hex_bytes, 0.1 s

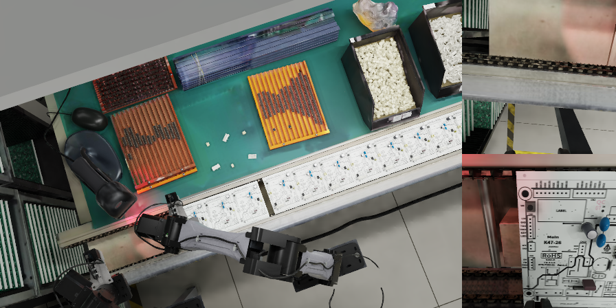R -129 1311 17, -1 100 0, 94 1 33, 5. L -304 1233 -113, -7 99 15, 91 0 42, 30. Camera 1337, 0 98 19, 100 0 0

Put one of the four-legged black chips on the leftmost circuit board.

800800800800800800FFF800800800800800800AC4
